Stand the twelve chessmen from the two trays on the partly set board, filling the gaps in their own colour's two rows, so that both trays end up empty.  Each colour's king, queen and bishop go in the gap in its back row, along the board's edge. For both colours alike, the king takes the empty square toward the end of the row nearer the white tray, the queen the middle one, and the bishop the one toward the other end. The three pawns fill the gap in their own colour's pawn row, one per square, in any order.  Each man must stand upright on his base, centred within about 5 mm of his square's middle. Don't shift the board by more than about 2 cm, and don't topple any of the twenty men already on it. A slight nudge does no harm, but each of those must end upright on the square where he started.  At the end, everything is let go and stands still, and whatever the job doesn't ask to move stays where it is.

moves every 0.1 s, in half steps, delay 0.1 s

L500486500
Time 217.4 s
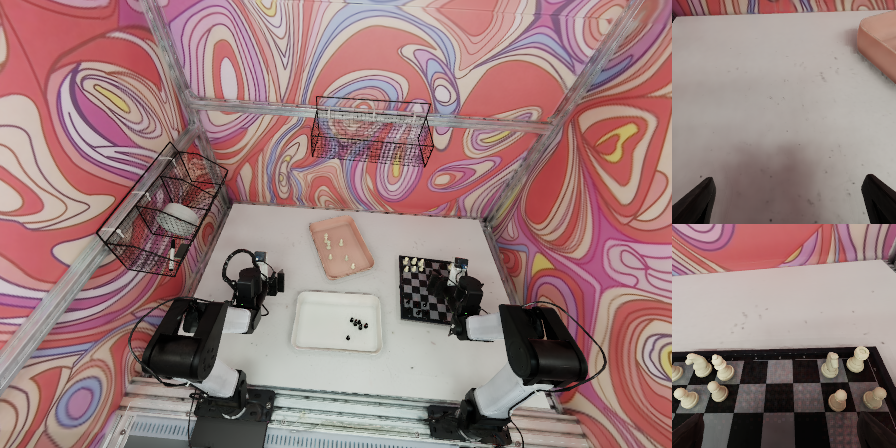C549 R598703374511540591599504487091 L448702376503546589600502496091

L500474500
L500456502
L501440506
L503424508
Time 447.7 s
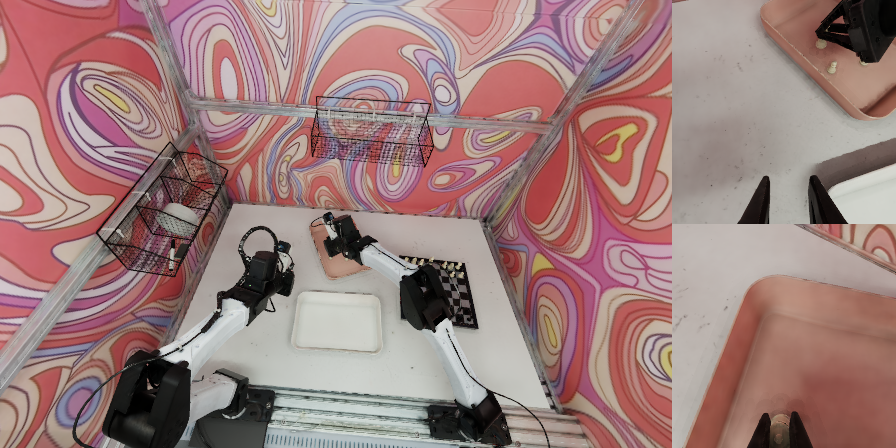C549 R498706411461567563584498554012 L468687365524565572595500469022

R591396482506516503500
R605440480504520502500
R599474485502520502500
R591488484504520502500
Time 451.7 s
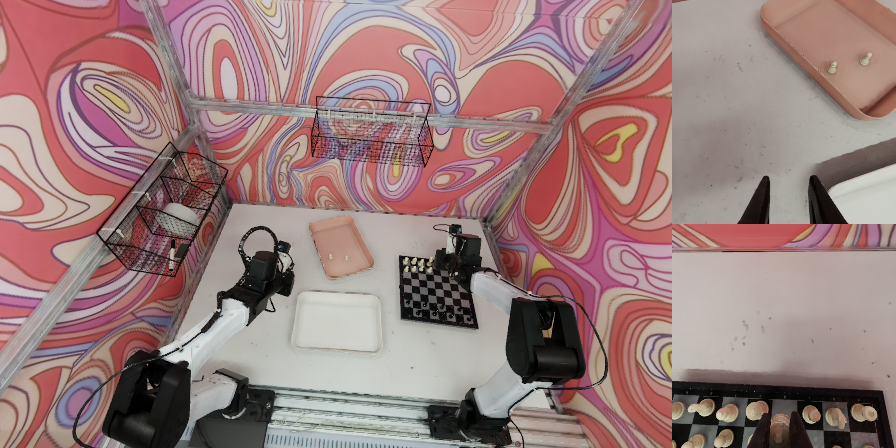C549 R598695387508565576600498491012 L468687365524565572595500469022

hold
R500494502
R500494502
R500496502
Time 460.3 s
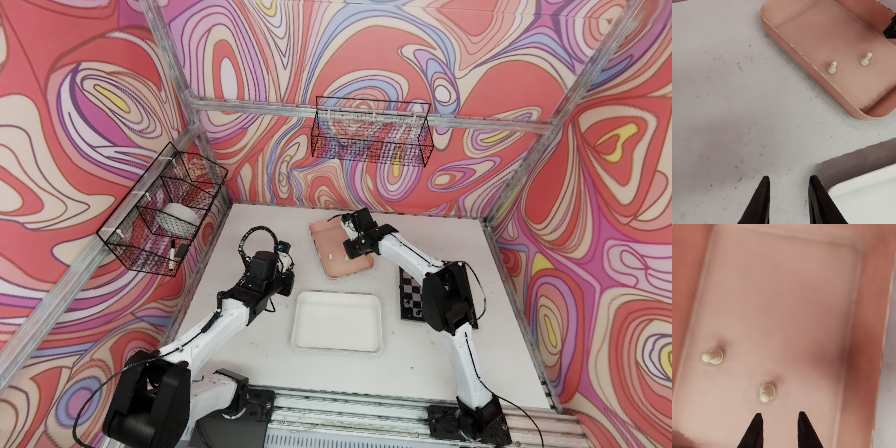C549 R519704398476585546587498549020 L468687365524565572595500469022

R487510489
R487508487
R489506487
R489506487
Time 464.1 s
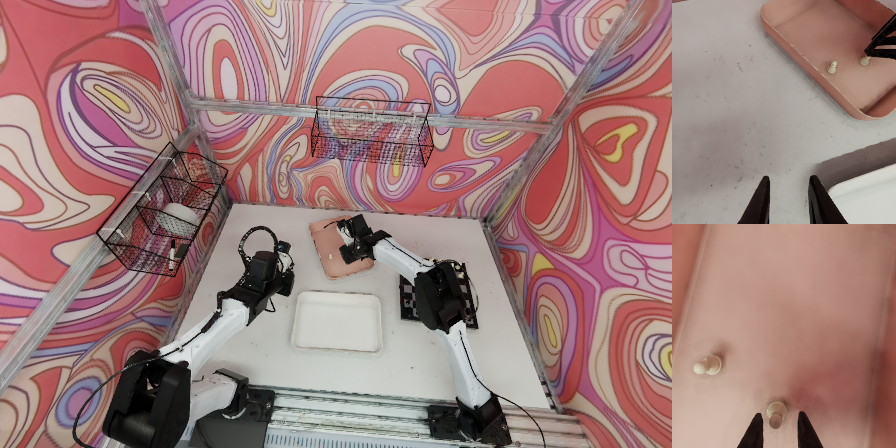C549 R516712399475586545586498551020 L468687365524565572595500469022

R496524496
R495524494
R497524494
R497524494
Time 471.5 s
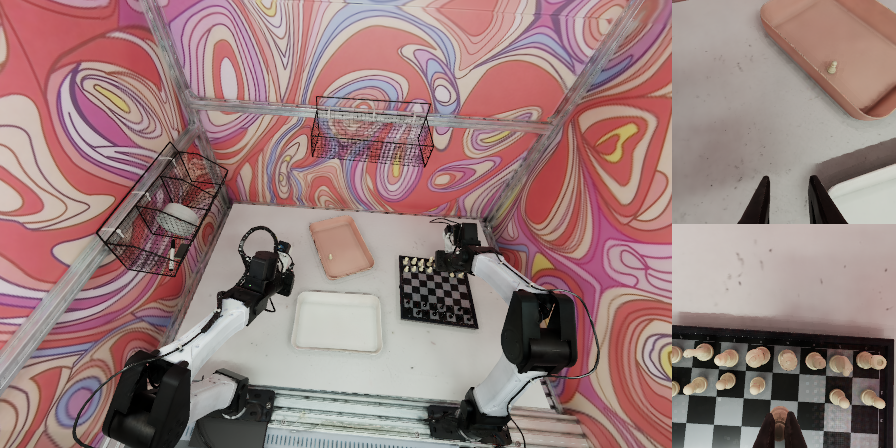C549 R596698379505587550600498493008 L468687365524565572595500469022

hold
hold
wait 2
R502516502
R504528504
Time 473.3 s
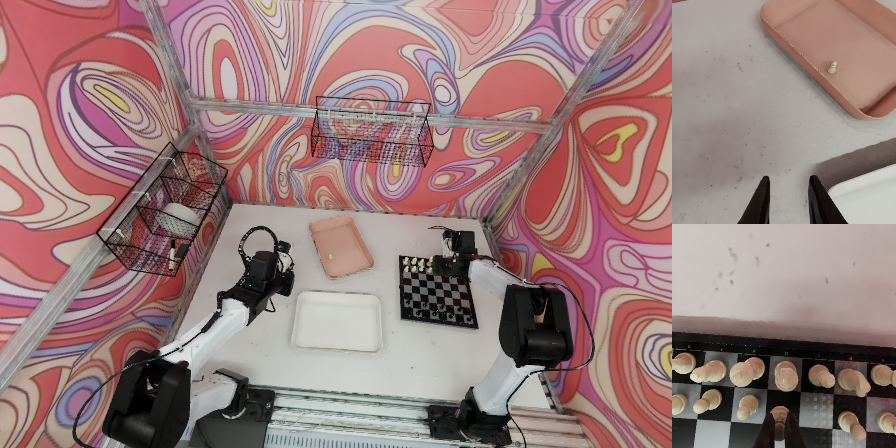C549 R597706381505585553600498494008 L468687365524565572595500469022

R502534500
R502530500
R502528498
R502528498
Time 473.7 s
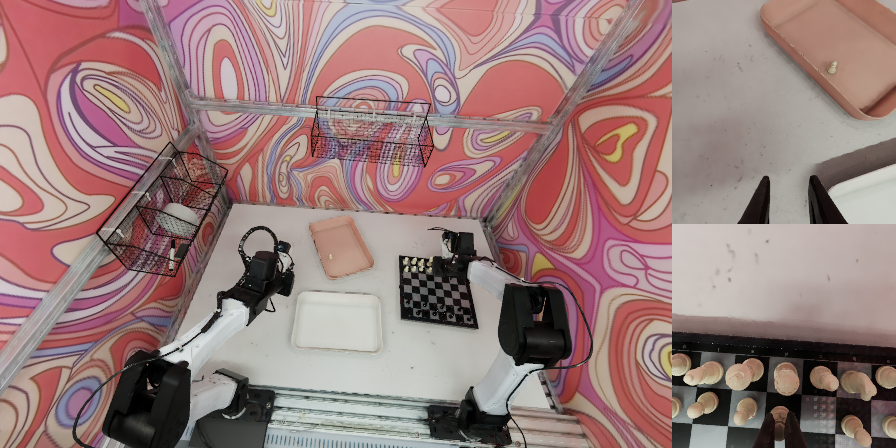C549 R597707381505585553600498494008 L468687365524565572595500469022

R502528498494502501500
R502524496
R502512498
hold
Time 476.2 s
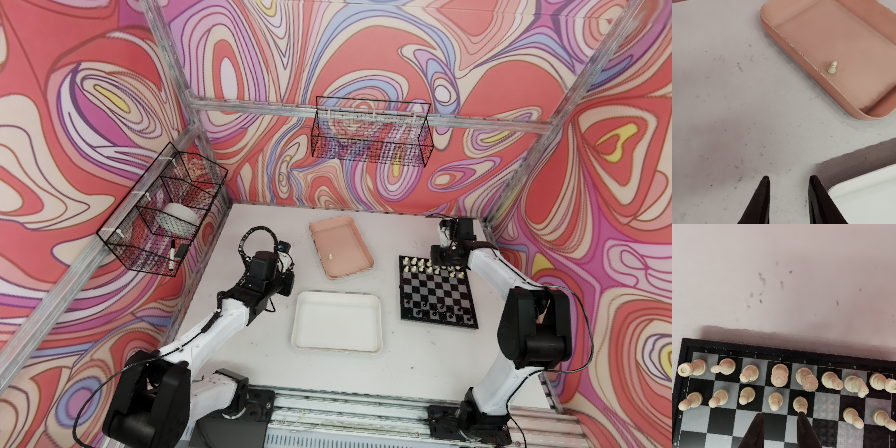C549 R590695384501586552600499499020 L468687365524565572595500469022

R410468508506484499500
R413468516508486499500
R411474520508486499500
R410482522506484499500
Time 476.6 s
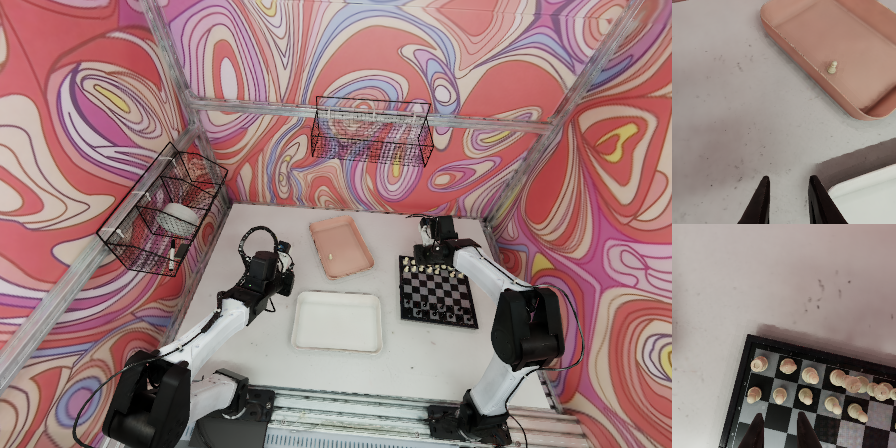C549 R575693384495585552599499510020 L468687365524565572595500469022

R408488525506484499500
R408486525508484499500
R408482525510484499500
R406480527510484501500
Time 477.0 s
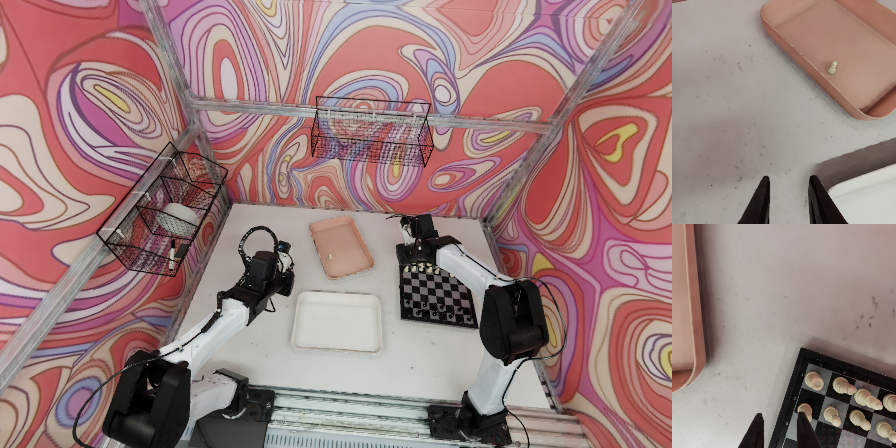C549 R561695386490585552598499520020 L468687365524565572595500469022

R406478529512484501500
R404478531512484503500
R404480529510484503500
R402478529510484503500
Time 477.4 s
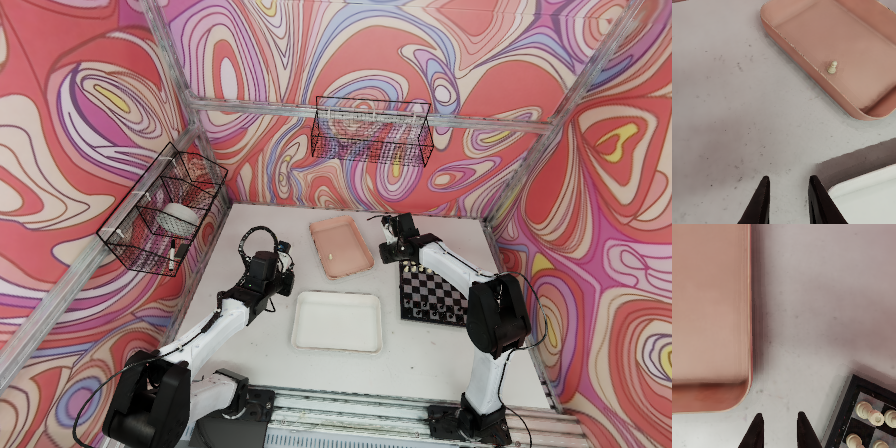C549 R546696389485584552595499530020 L468687365524565572595500469022

R402480527510482503500
R402480521510482503500
R399482519508482503500
R399484519508480503500
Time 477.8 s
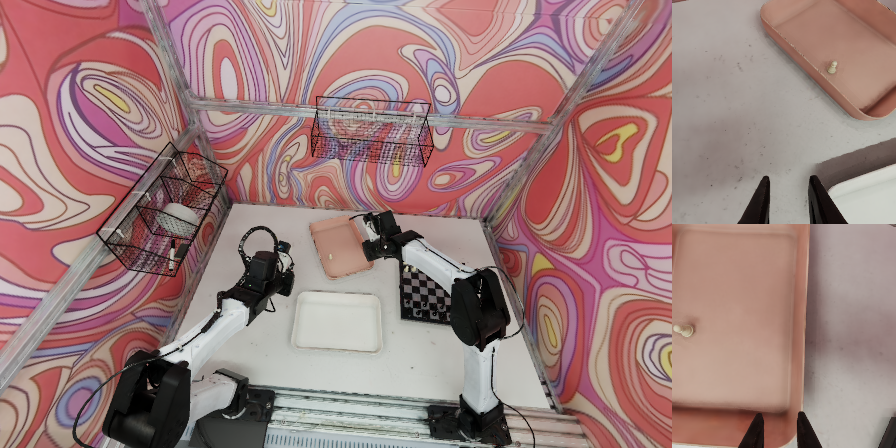C549 R532696393479582553592499538020 L468687365524565572595500469022

R399484517508480501500
R401488513506480501500
R405498511504478500500
R414504506504480500500
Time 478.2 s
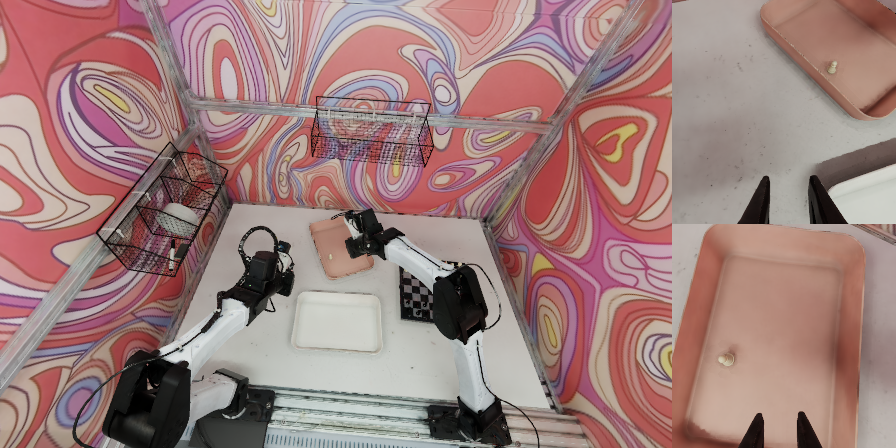C549 R517696397473579555589499546020 L468687365524565572595500469022

R426508503502482500500
R444504497500486500500
R456502498502488500500
R464502497502488502500
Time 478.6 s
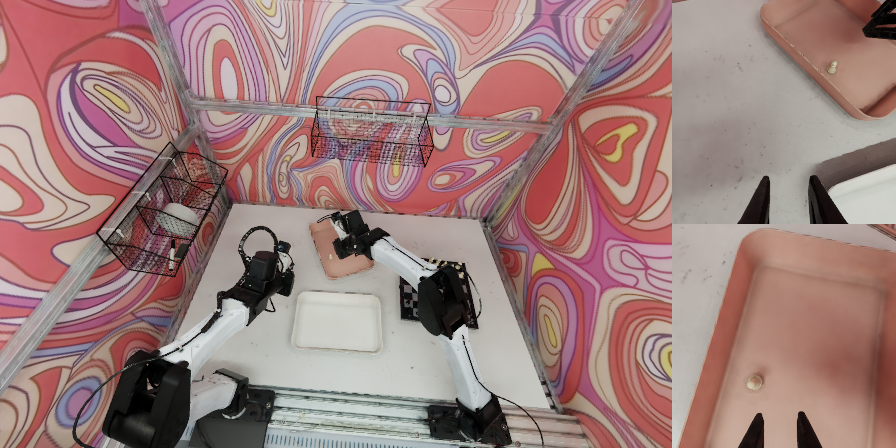C549 R508700399470579553586498552020 L468687365524565572595500469022

R468504497502490502500
R466502499504490502500
R464496501506490503500
R464484503508492503500
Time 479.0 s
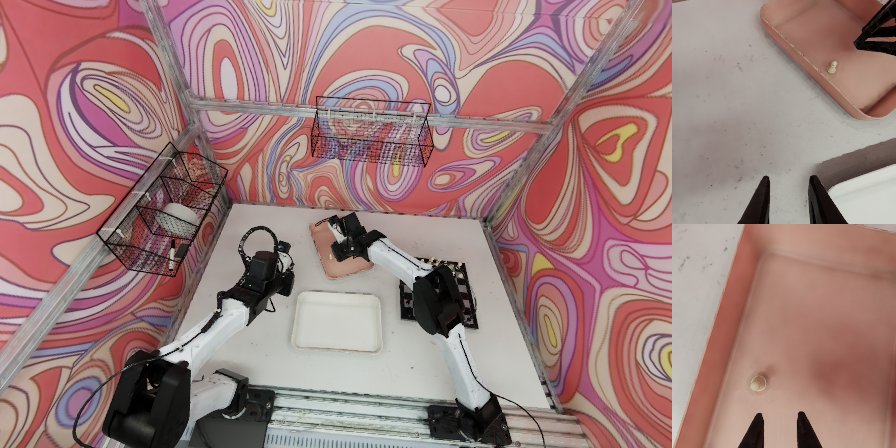C549 R507705398470581551585498553020 L468687365524565572595500469022

R468482505509492505500
R470486505509492505500
R472492505506494503500
R474496502506494503500
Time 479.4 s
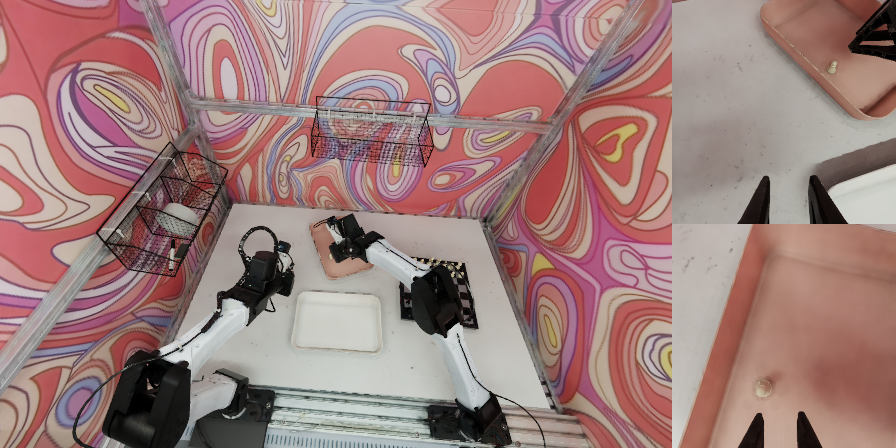C549 R505705399469580551584498554020 L468687365524565572595500469022

R476496500504494502500
R478488500506494503500
R478484500506494503500
R478484498506494503500
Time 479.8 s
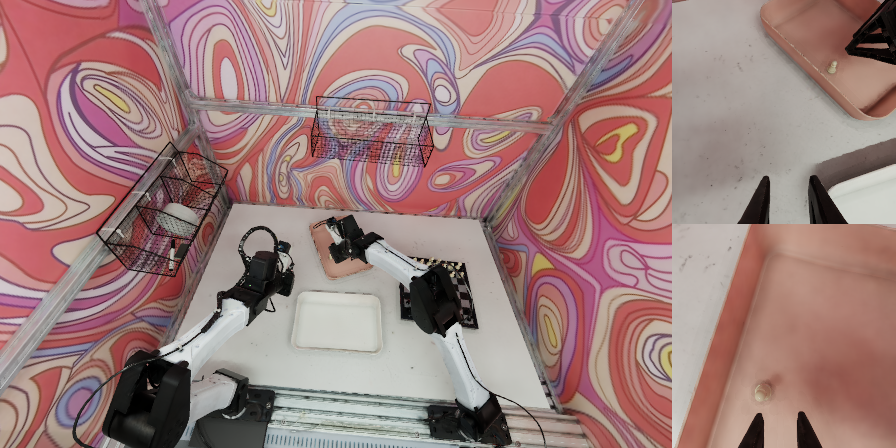C549 R505707399468580551584498554020 L468687365524565572595500469022

R480486496504494502500
R482488496502494502500
R488488497
R494488503
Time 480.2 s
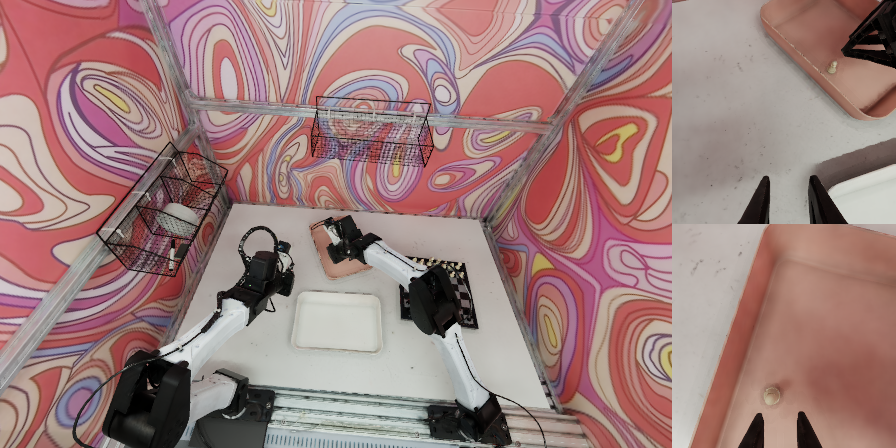C549 R502706398467579551583498556020 L468687365524565572595500469022

R498490504
R500492504
R502496502
hold
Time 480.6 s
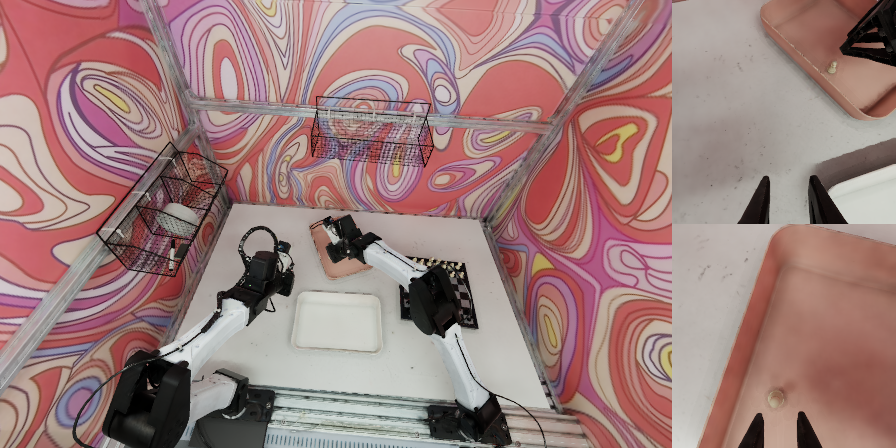C549 R502705399466578552582498557020 L468687365524565572595500469022

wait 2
R504502500
R504502500
R504502500
hold
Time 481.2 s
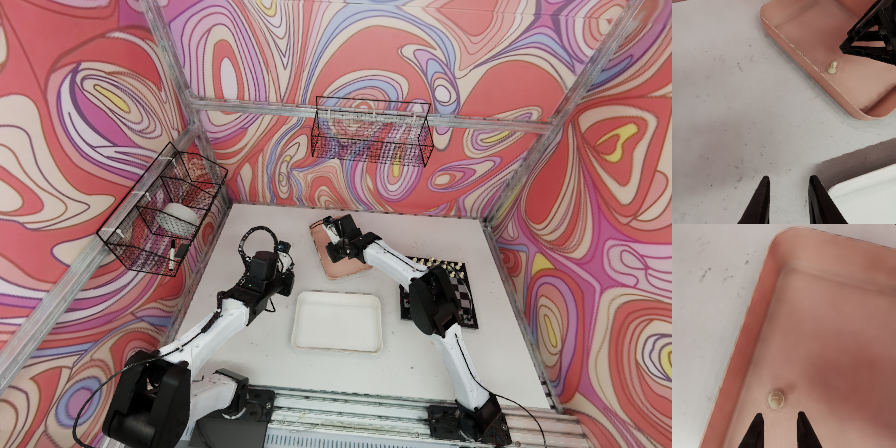C549 R501704399466578552582498557020 L468687365524565572595500469022

R494514503
R487528507
R487538509
R490546505
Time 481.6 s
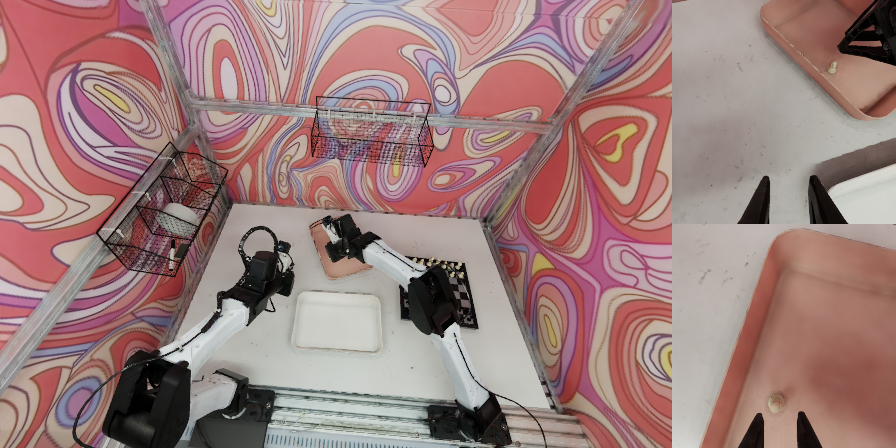C549 R501706400466578552582498557020 L468687365524565572595500469022

R492540503
R490522505
R490518505
R492524503
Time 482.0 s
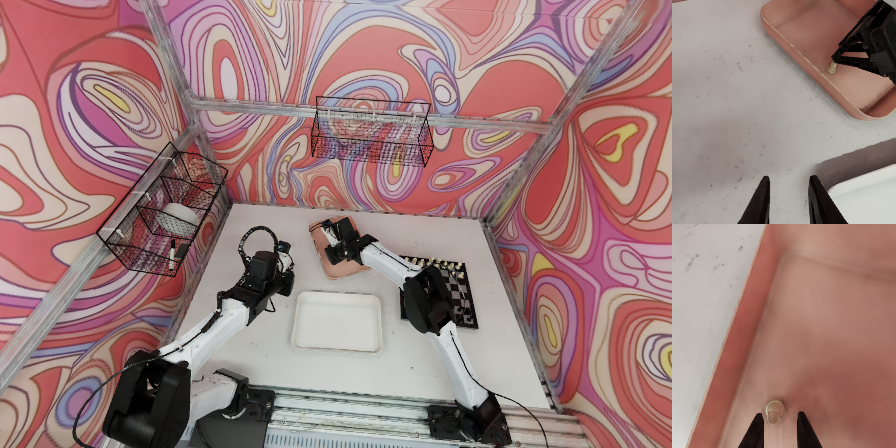C549 R501710400466579551582498557020 L468687365524565572595500469022

R494530501
R496530498
R498536496
R497540494
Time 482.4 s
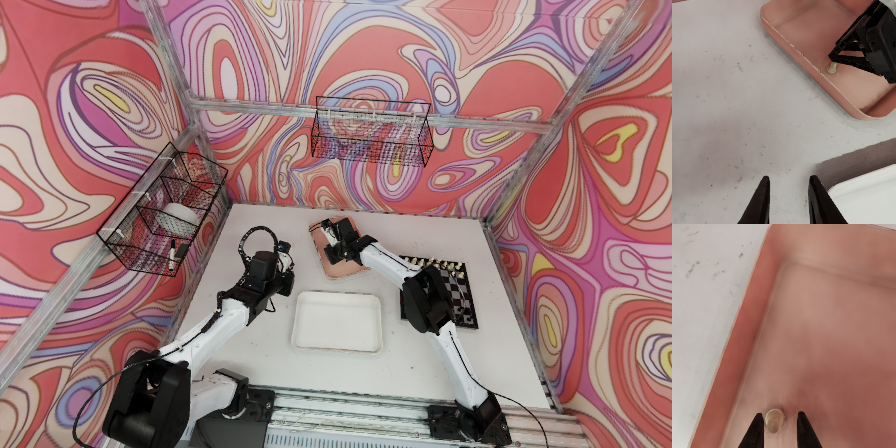C549 R500711401465578552582498557020 L468687365524565572595500469022

R499538492
R499534492
R499528492
R497526494
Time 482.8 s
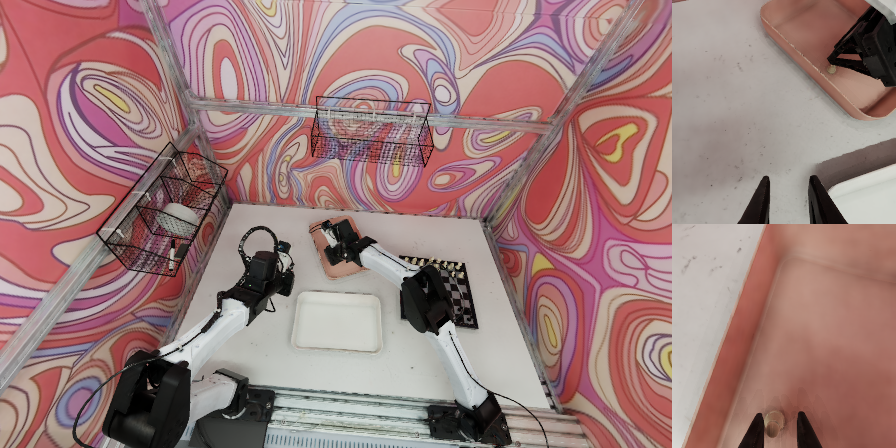C549 R500712401465578552582498557020 L468687365524565572595500469022

R499526494
R499526494
R499524492
R497514494
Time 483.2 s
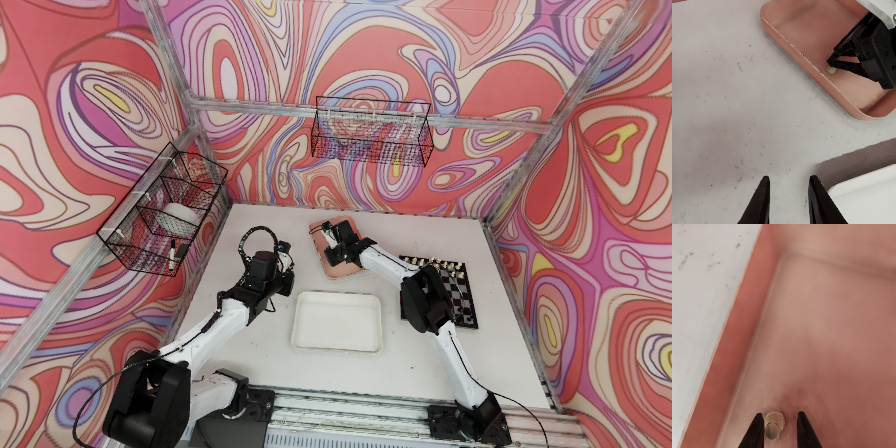C549 R500714401466578552582498557020 L468687365524565572595500469022

R498504498
hold
hold
hold
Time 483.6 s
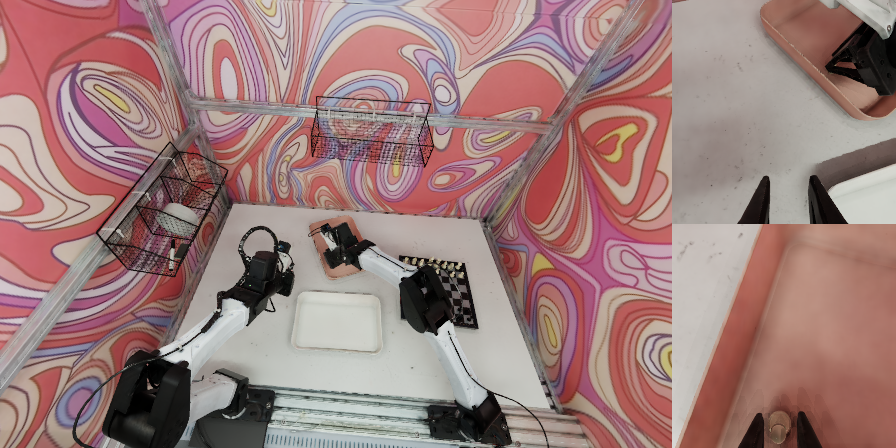C549 R499716400465579551582498557020 L468687365524565572595500469022

hold
R502498502500502500495
R502498500500500500495
R502498500500500500494
R502498500500500500494
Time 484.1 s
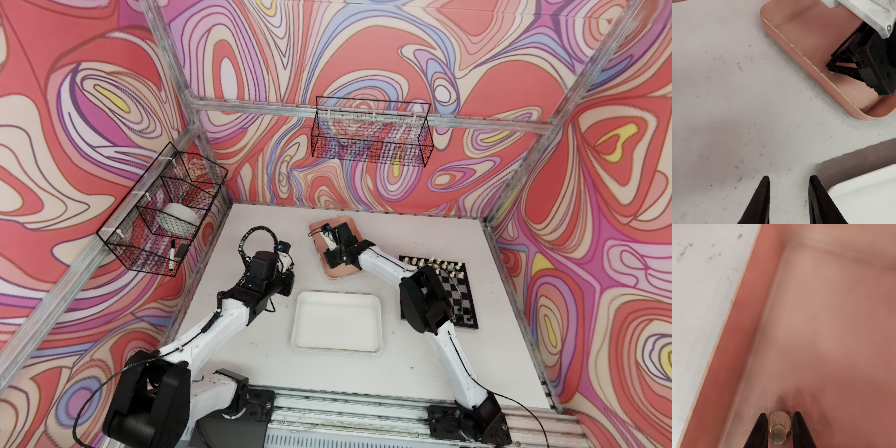C549 R499715400465578551582499557014 L468687365524565572595500469022

R502498500500500500495
R500498500500500500495
R502498500500500500495
R502498500500500500495
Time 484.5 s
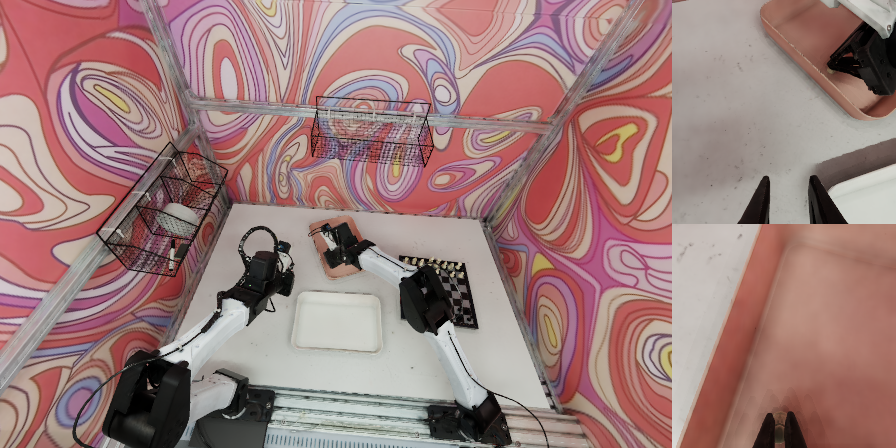C549 R499715400465578551582499557007 L468687365524565572595500469022

R502498500500500500495
R502500500500500500495
R502498500500500500507
R502498500
R502484500
R502472500
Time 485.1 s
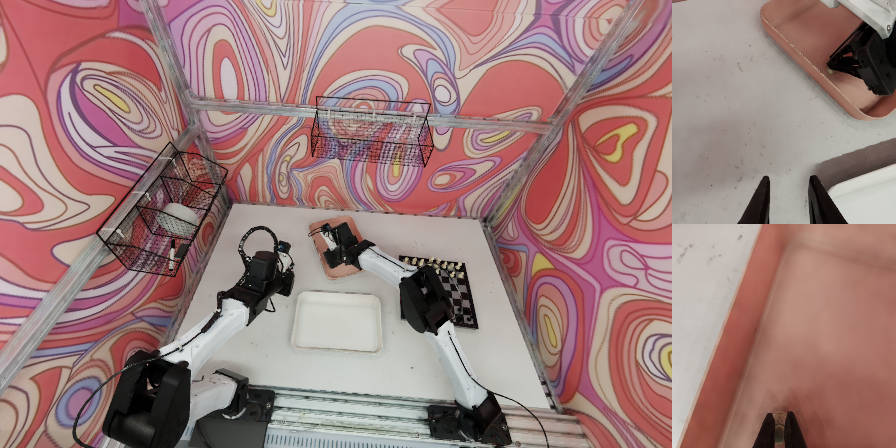C549 R499715400465578552582499557007 L468687365524565572595500469022

R500452500
R500432498
R506400499
R512370501504502502500
R536364499506508503500
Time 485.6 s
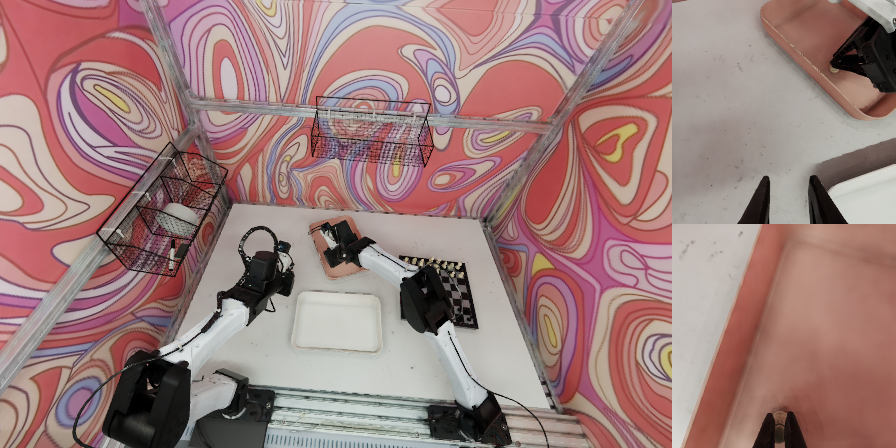C549 R500713399467581549582499557007 L468687365524565572595500469022

R556366493508512503500
R568386492508516503500
R587424490504520502500
R595456489502522500500
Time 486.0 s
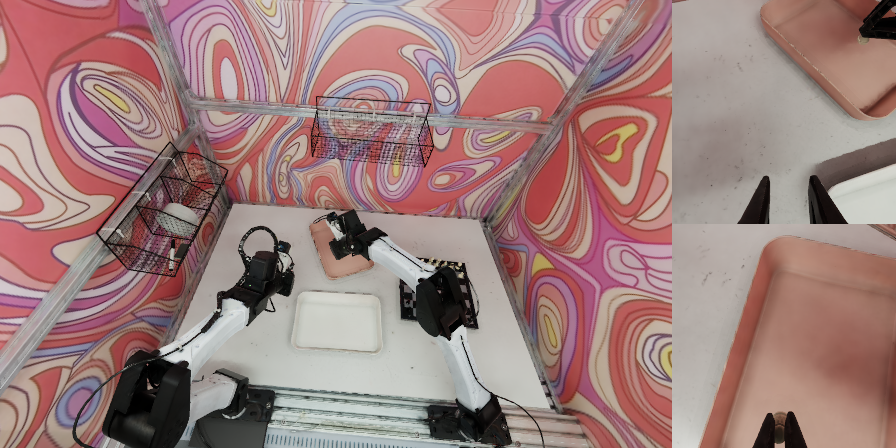C549 R506697397468579552584499554007 L468687365524565572595500469022

R597470487502522500500
R594462495508522501500
R588450500513522505500
R587444502515522507500
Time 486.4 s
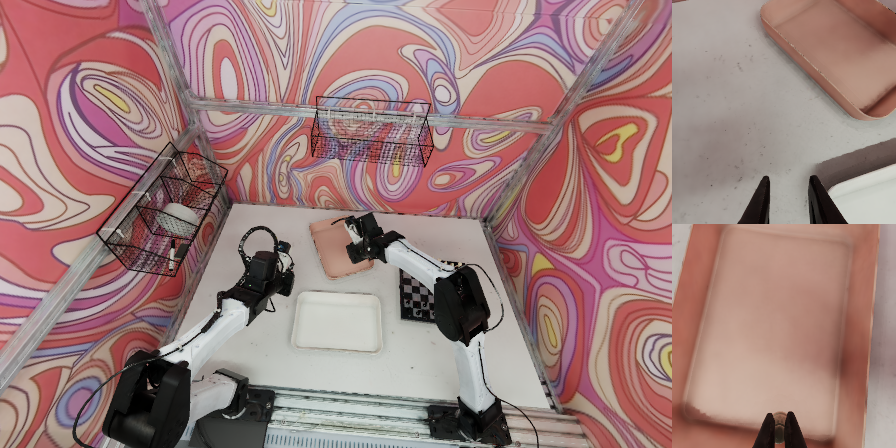C549 R522699392476583551589499545007 L468687365524565572595500469022

R559446509515516507500
R559452509514516505500
R565458506514516503500
R582462496510520503500
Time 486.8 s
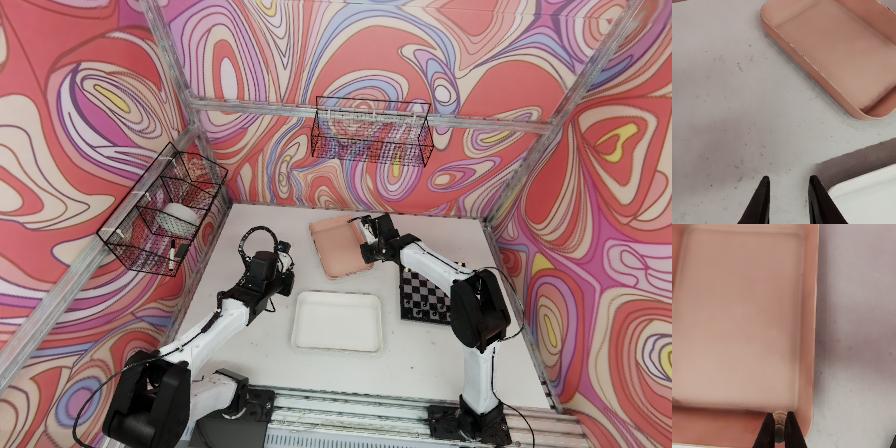C549 R533697391479581554593499537007 L468687365524565572595500469022

R567458504512516503500
R567454506514518503500
R568458502512518503500
R582464494510520501500
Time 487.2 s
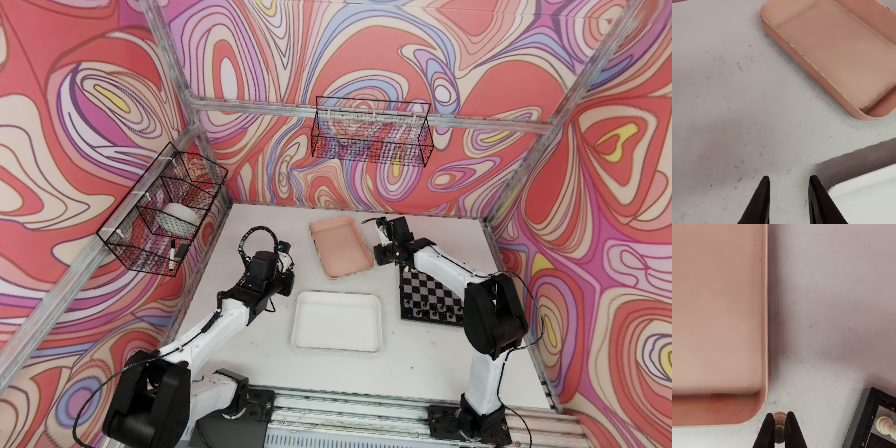C549 R545697389484581556596499529007 L468687365524565572595500469022

R564464502510516501500
R567462504512516501500
R570464502512516501500
R586468494510518501500
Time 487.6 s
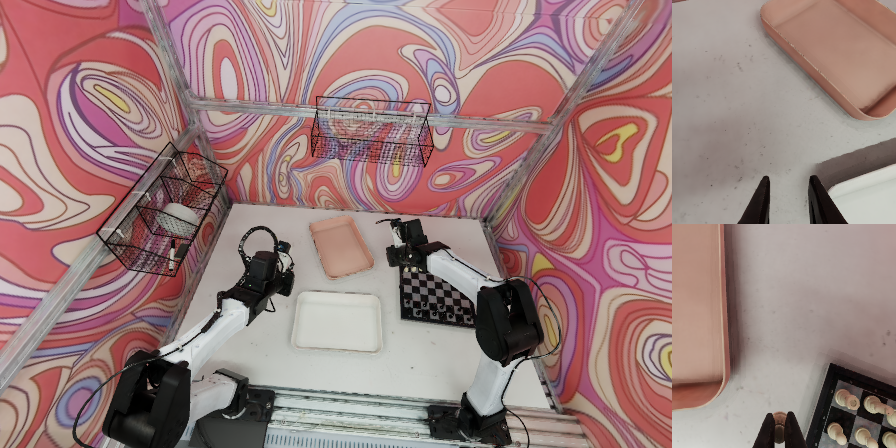C549 R555696387489581557598498522007 L468687365524565572595500469022

R566466500510516501500
R564464500510514501500
R566468498510514501500
R581470490510516501500
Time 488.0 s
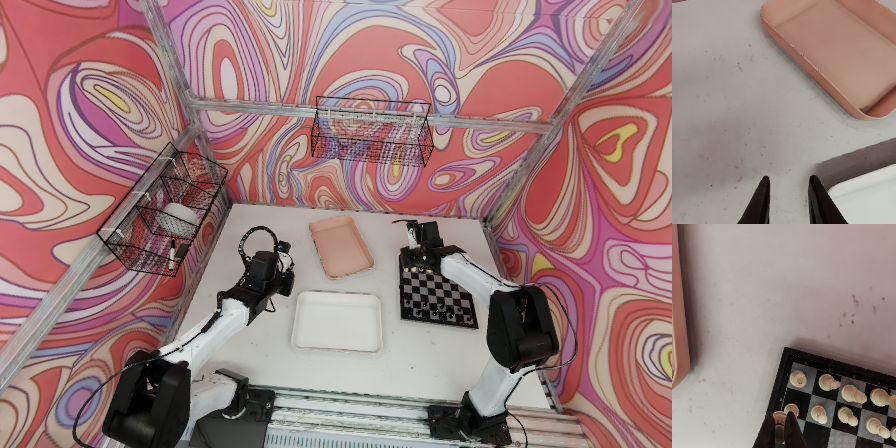C549 R567696385494581559599498513007 L468687365524565572595500469022

R564470498510514501500
R564468498510512501500
R564470498510512499500
R577474491508514499500
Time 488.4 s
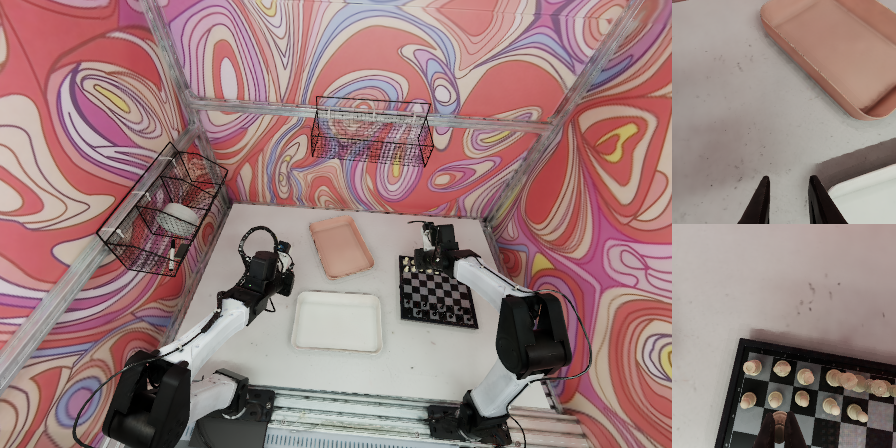C549 R579695383499581559600499503007 L468687365524565572595500469022

R562472496508510499500
R560474496508510499500
R556478497508508499500
R558480495508508499500
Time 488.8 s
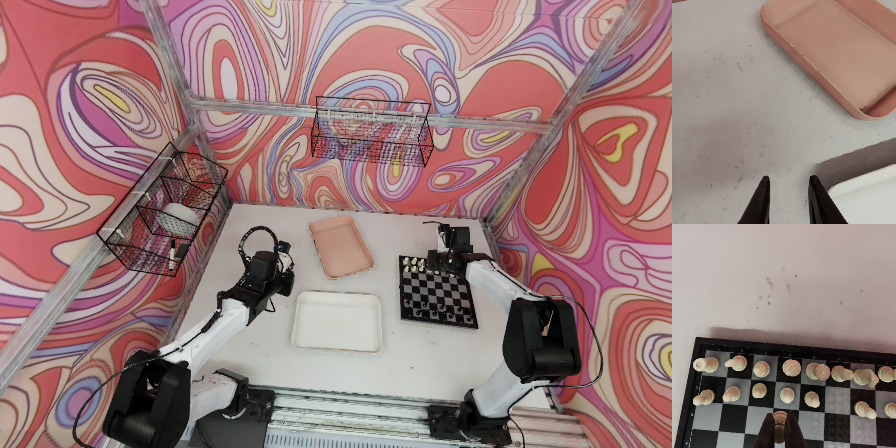C549 R590695381504581559600499495007 L468687365524565572595500469022

R550478497508506497500
R540480500510504497500
R528482501510502497500
R528486501510502499500
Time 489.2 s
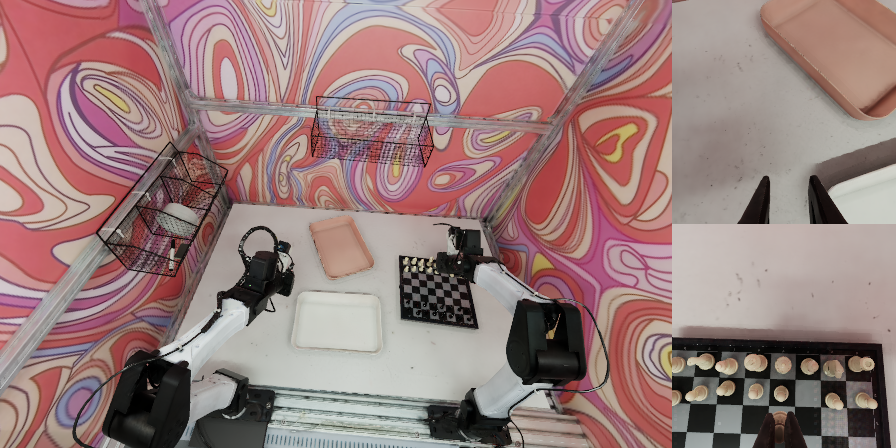C549 R598696379508581559599498489007 L468687365524565572595500469022

R524482504510502499500
R521480506510500499500
R513476509510498499500
R511480509508498497500
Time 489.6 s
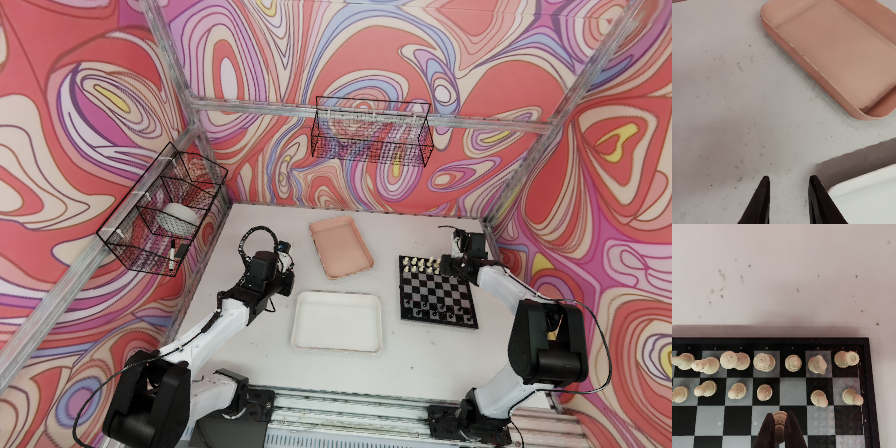C549 R601698378509580559599498486007 L468687365524565572595500469022

R509486507508498497500
R509492507508498497500
R511494505508498499500
R509488507506498499500
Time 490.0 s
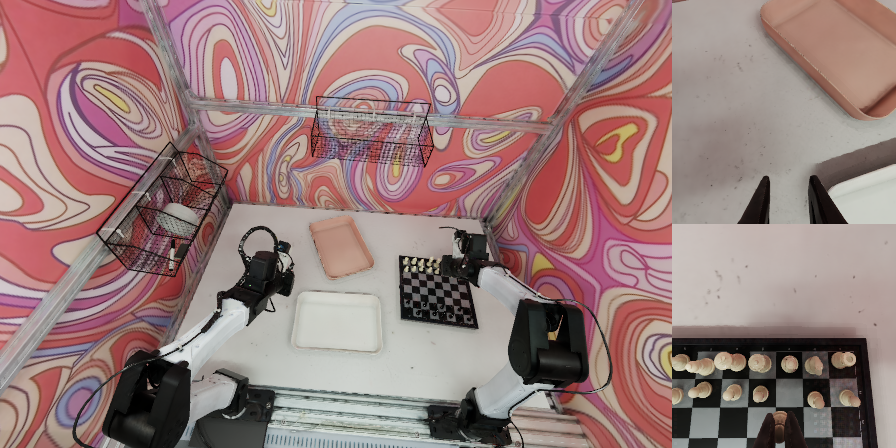C549 R602699378510580559599498486007 L468687365524565572595500469022

R505484510506498499500
R503482510506498497500
R503482512506498497500
R503482510506498497500
R503482510506498497500
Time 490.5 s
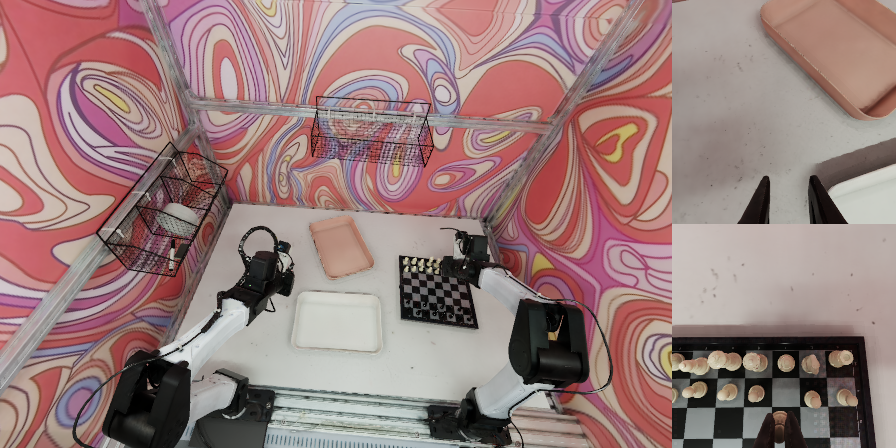C549 R603699378510580559599498486007 L468687365524565572595500469022

R501484510506498499500
R501484510
R501486508
R503486506
